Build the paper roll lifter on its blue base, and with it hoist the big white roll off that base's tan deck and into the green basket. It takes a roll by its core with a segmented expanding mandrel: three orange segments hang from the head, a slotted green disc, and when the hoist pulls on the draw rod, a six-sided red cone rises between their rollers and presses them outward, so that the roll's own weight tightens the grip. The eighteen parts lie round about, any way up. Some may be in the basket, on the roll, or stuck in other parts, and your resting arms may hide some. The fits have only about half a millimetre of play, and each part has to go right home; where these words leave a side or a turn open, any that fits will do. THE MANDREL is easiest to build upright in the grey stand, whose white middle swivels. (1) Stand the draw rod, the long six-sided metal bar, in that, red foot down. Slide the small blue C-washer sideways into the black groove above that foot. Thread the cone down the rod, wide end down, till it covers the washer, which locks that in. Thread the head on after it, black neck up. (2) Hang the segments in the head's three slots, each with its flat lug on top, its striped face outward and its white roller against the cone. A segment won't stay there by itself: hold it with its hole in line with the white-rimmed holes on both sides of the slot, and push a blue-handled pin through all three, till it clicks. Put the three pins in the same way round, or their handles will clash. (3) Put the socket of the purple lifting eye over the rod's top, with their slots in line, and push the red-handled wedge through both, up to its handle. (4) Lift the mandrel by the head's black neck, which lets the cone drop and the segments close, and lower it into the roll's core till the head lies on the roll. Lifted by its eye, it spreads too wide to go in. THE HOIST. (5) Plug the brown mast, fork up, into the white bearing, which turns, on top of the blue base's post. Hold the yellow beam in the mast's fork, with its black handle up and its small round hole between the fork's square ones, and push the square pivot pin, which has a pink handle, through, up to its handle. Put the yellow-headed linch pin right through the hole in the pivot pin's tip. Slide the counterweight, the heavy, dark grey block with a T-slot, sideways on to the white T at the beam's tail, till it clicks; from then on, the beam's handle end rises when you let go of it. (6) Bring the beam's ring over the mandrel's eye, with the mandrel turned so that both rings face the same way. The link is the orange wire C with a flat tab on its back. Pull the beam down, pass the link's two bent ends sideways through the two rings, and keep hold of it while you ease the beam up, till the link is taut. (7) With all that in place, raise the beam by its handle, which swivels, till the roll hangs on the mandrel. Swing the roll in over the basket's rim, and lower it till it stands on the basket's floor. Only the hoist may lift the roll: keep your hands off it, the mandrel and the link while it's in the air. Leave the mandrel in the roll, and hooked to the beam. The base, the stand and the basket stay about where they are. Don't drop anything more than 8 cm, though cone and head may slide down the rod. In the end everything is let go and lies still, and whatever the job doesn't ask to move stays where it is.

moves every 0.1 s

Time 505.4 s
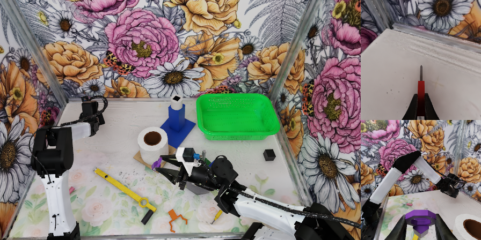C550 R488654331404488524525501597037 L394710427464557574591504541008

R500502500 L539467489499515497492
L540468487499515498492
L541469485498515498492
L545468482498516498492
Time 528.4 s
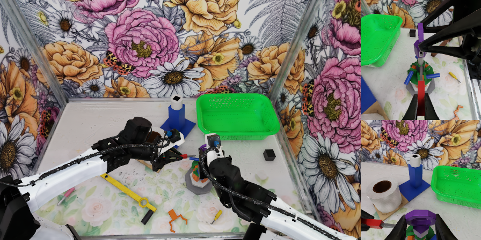C550 R526658347476528593597499525037 L506666343584551516519500402008

R499466498503500504490
R501465500504501504490
R502465500505501506490
R502465501506502506490
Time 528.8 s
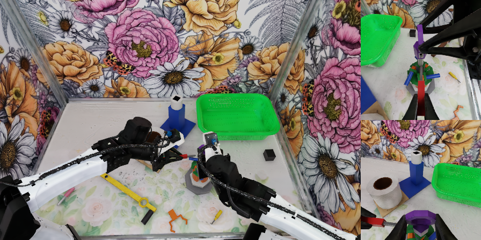C550 R525658347476533591596496526037 L506666342584551516519500402008

R503465501507502507490
R503465501508502507490
R503465501508502507490
R503465501508502507490
R503466501508502507490
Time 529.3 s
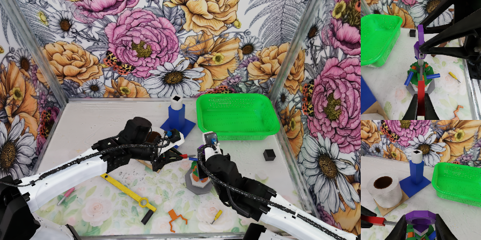C550 R525657347476534591596496527037 L506666343584551516519500402008

R503466502508502507490
R503474502507503507490
R500493502503502504490
R496512502
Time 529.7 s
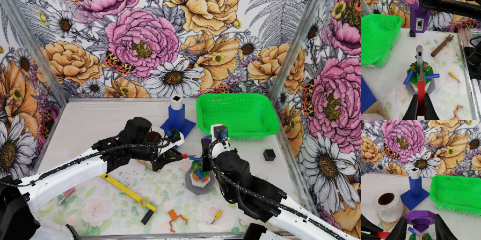C550 R528644347477521595597503523037 L506666343584551516519500402008

R495517501496499497490
R495517500496498497490
R497514499497498498490
R498509499
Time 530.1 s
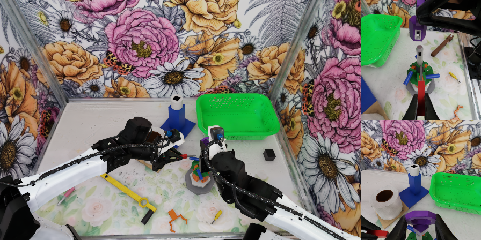C550 R527648348478524594597500523037 L506666343584551516519500402008

R498505499
R498502499
hold
hold
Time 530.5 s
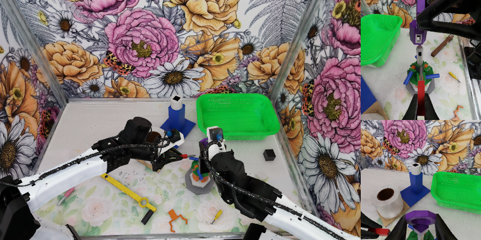C550 R526649347476525594597500525037 L506666343584551516519500402008

hold
hold
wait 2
R496506498496495498490
R492510496494490497490
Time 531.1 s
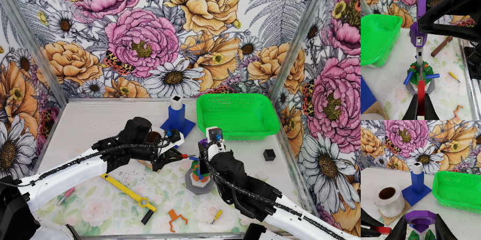C550 R525650347474527593596501527037 L506666343584551516519500402008

R491509495494489497490
R497503498496493498490
R501497500499496499490
R505492502501499500490
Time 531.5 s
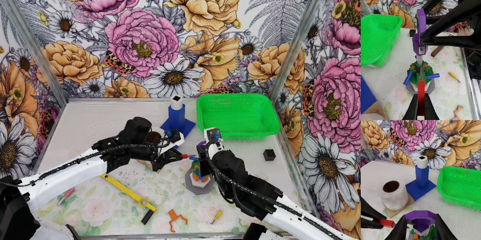C550 R524653347469532590595502533037 L506666343584551516519500402008

R506491503
R505491502
R503491501
R501491499
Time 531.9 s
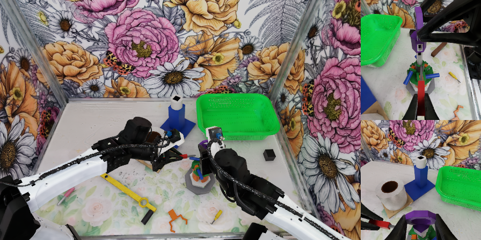C550 R525653348469532589595502532037 L506666343584551516519500402008

R501491499
R501490499
R501489499
R501490500
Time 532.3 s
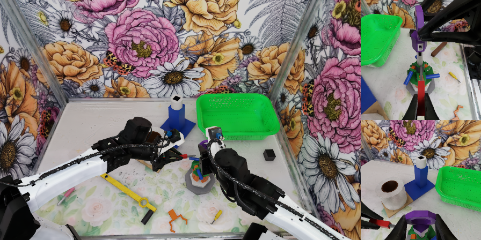C550 R525652348469532589594501533037 L506666343584551516519500402008

R501493500
R501495500
R501496500
R501498500
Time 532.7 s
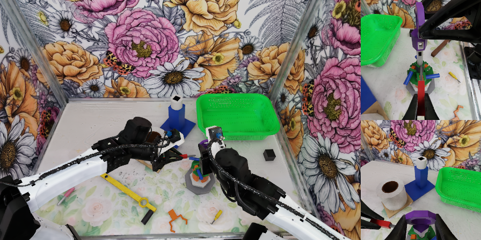C550 R525652347468532589594501533037 L506666343584551516519500402008

R501500500
hold
hold
hold
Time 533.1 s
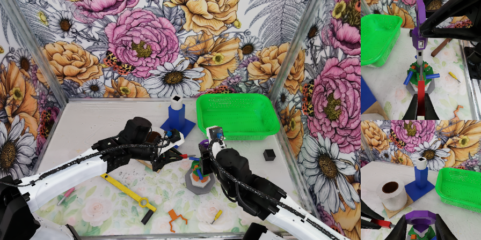C550 R526651347468531589594501533037 L506666343584551516519500402008

hold
hold
hold
R500498501
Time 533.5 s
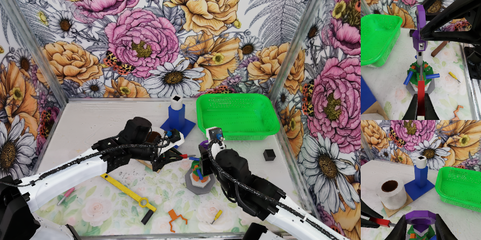C550 R526652347468532589594500533037 L506666343584551516519500402008

R500497501
R500498501
hold
hold
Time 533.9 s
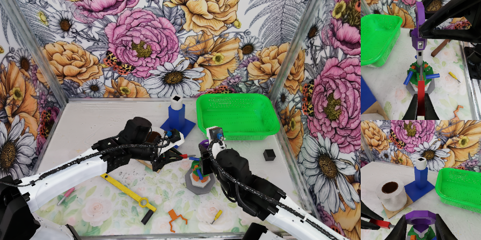C550 R526652347468531590594501533037 L506666343584551516519500402008

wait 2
R499501500
R499501500500501500490
R499502500
R500504501
R501504501
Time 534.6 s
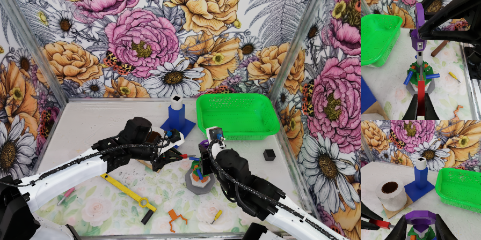C550 R526652348468530590594501533037 L506666343584551516519500402008

R501504501
R501503501
R501503501
R501505500
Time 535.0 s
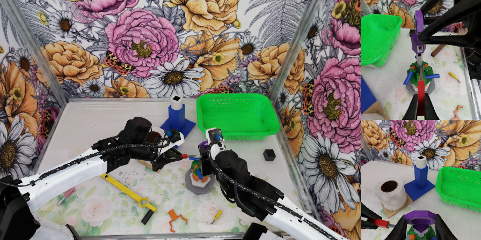C550 R525654348469531590594501533037 L506666343584551516519500402008

R502506500500501499490
R502504500
hold
hold
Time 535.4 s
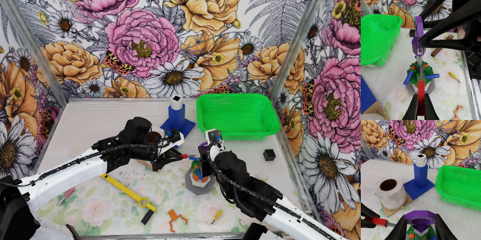C550 R526655348469532590594500533037 L506666343584551516519500402008

hold
R501500500501501501490
R501500501
R501502501
R500504501501501501490
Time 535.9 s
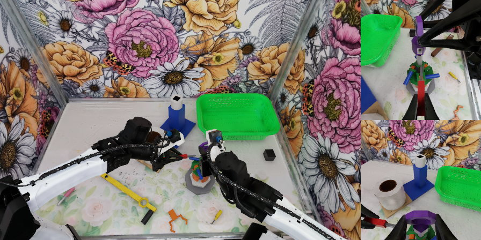C550 R526655348469530590595501532037 L506666343584551516519500402008

R501506501
R501508500
R501511500
R501514499498500498490
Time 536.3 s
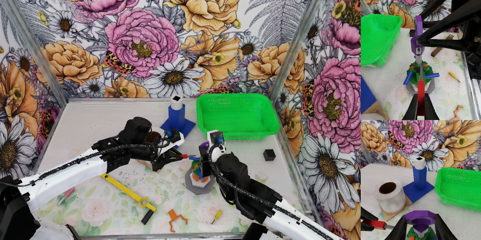C550 R526656348469527591595502531037 L506666343584551516519500402008

R500515499497500497490
R500515499497500496490
R500513499497500497490
R500513499496500496490
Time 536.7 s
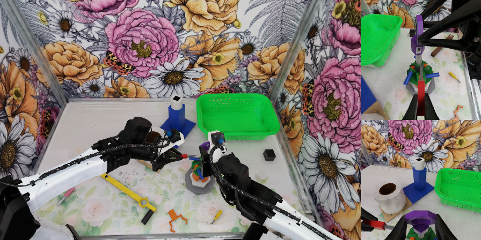C550 R527656348469526592595503531037 L506666343584551516519500402008

R500513499496500496490
R500513499496500496490
R500513499496500496490
R500513499496500496490
R500512499496500496490
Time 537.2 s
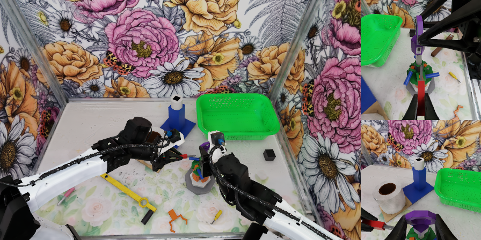C550 R526656348470526592595502531037 L506666343584551516519500402008

R500512499496499497490
R501511498497499497490
R500500500500500500490
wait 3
R500502500
R500503501
R500504501499500499490
R500506501
R500507501498499499490
R500508501
R499510500498498498490
R498511500497498498490
R498512500497498498490
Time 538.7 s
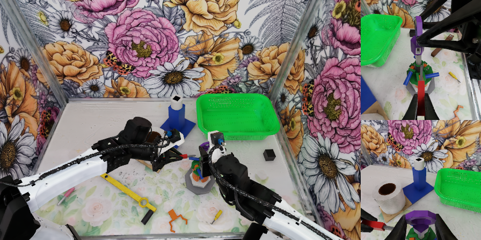C550 R526656348470526592595503531037 L506666343584551516519500402008

R498514500497498497490
R499515500497498497490
R499516500496498497490
R499516500496498496490
R499516500496498496490
R499516500496498496490
R499516500496498496490
R499516500496498496490
R499516500496498496490
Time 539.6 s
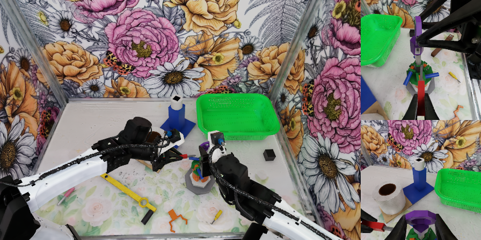C550 R526656348470525592595503531037 L506666343584551516519500402008

R499516500496498496490
R499516500496498496490
R500503499497499497490
R501490499499500499490
R502487499
R502484499
R497482497500496501490
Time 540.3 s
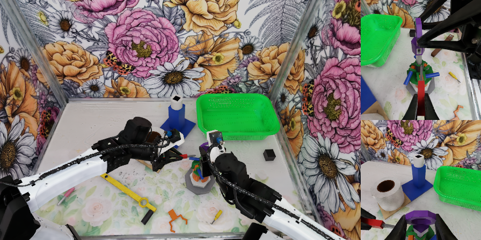C550 R527657348471531591595500531037 L506666343584551516519500402008

R490480494500492502490
R490476495502493504490
R492473496503492505490
R496470497504491505490
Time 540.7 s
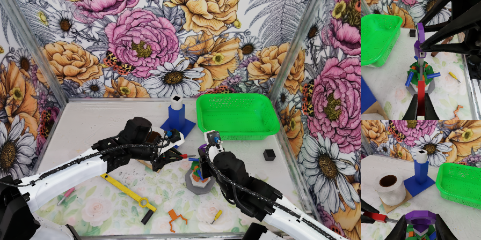C550 R525657347468535588594499534037 L506666343584551516519500402008

R495467496504489506490
R493465495505487506490
R495467496506490505490
R498467498507493505490
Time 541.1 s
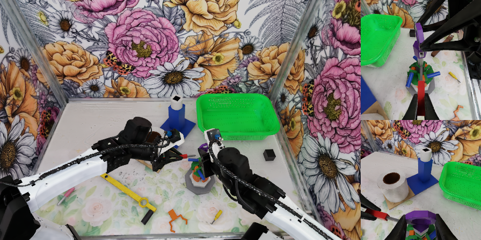C550 R525657348463538585592499540037 L506666343584551516519500402008

R501467500508495505490
R502467500508497505490
R501467499508497505490
R501467499508498504490
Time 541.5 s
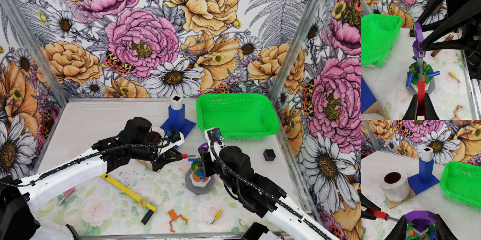C550 R525658348461539584591500542037 L506666343584551516519500402008

R501467499508498505490
R501467499508498505490
R501467499509498505490
R501467499509499505490
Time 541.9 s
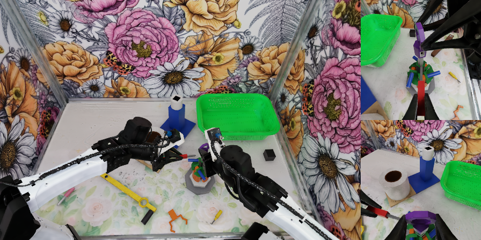C550 R526657347460540583590499544037 L506666343584551516519500402008

R500468501510500505490
R500469502510500506490
R500469504510501506490
R500469504510501507490
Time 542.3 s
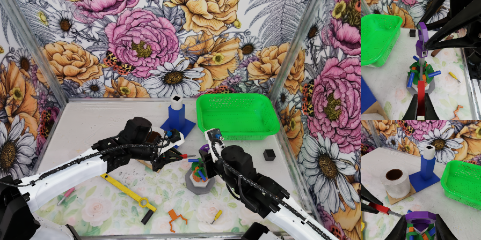C550 R526657346460541582589498545037 L506666343584551516519500402008

R499470504509501507490
R499470505509502507490
R499471505509502507490
R498471506510502508490
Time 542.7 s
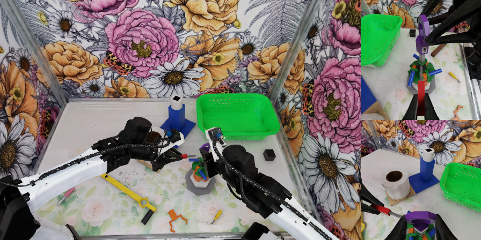C550 R526655346460540582589497545037 L506666343584551516519500402008

R498479506508502507490
R495526504494500498490
R490561506483498489490
R491565504482498487490
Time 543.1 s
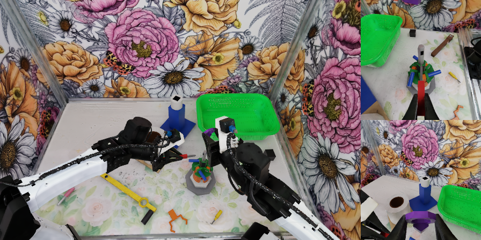C550 R527639348459518589591502542037 L506666343584551516519500402008

R495550498485497490490
R499530494490498495490
R501516494493498497490
R501510495496499498490
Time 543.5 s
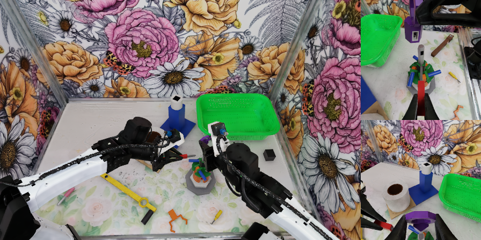C550 R526648349459528587590500543037 L506666343584551516519500402008

R502507497497499499490
R501504498
R500502499
hold
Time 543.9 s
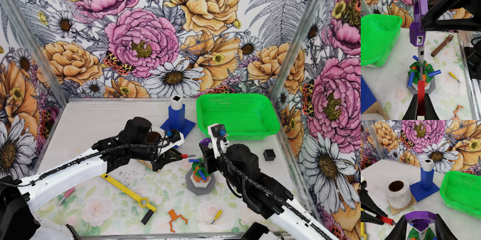C550 R526649347458531585590500544037 L506666343584551516519500402008

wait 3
R499503498499499499490
R498507496497497498490
R499507495496497498490
R501505495496497498490
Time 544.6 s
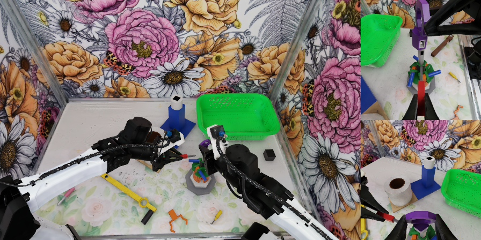C550 R525651347457533584589500545037 L506666343584551516519500402008

R503499497498498499490
R506492500500500500490
R504488500
R502487499
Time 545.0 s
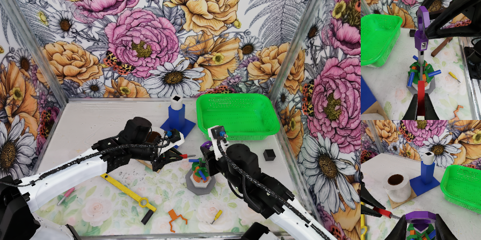C550 R527653347458537583589501545037 L506666343584551516519500402008

R500486499
R500486499502499501490
R500485500503499502490
R499483500504499502490
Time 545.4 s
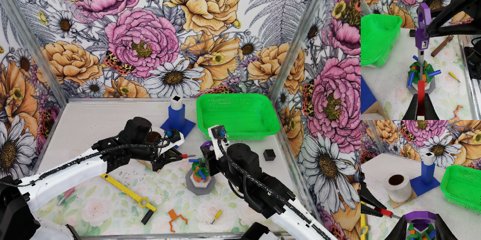C550 R527652346457537583589501546037 L506666343584551516519500402008

R499488501504499502490
R499495501503500501490
R499500500
R500503501501500500490
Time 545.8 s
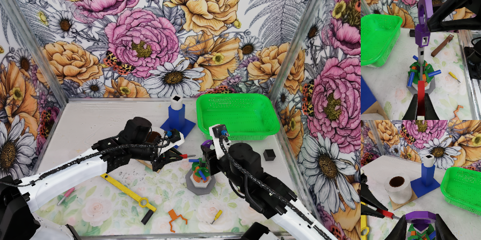C550 R527650346457535583589501546037 L506666343584551516519500402008

R501504502
R500505502
R499505501
R499504502
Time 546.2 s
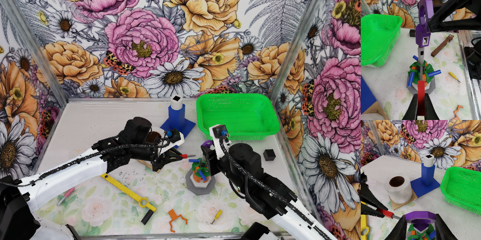C550 R527651346457535583589501546037 L506666343584551516519500402008

R499504502
R499503502
R499502501
hold
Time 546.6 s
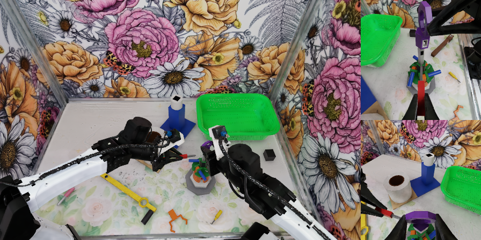C550 R527652346457536583589501546037 L506666343584551516519500402008

hold
hold
hold
hold
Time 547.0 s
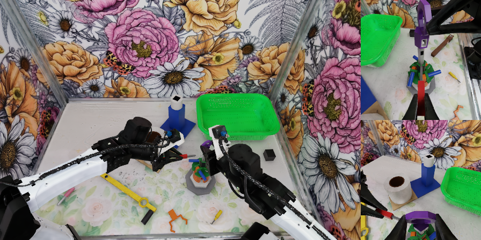C550 R527652346457535583589501546037 L506666343584551516519500402008

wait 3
R501501501
R502502502
R502503501
R501503501
R499503500500499501490
R499502500
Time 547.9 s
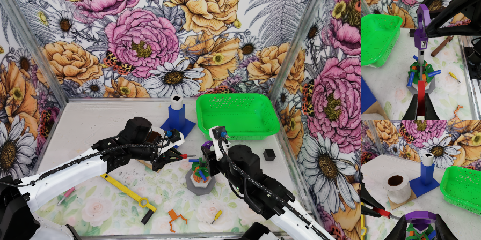C550 R527653347457535583589501545037 L506666343584551516519500402008

R499502500
R498503500
R498505500
R498507499499498500490
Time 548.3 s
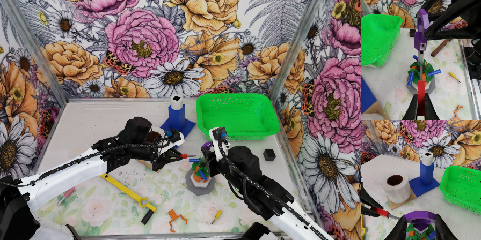C550 R528654347458535584589501545037 L506666343584551516519500402008

R498505499
R498502499
R498500499
hold
R498500499
R498500499
